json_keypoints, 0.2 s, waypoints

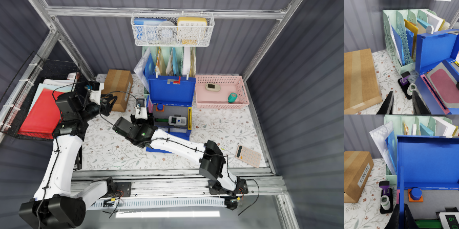R 350 109 234, 93 -11 -35, -11 -99 2, 5. L 387 262 287, 80 -48 -36, -48 -87 10, 27. Camera 1 1 850, 46 -2 -89, -3 -100 1
{"right": {"points": [238.0, 122.6, 275.7, 351.0, 121.6, 233.4, 348.2, 96.9, 233.9]}, "left": {"points": [291.0, 319.5, 330.7, 375.3, 241.0, 289.4, 398.2, 282.3, 284.9]}}

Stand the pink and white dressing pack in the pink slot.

{"right": {"points": [236.3, 120.7, 273.5, 348.6, 120.0, 230.2, 346.7, 100.0, 230.2]}, "left": {"points": [291.0, 319.4, 330.7, 375.2, 240.9, 289.5, 398.2, 282.3, 284.9]}}
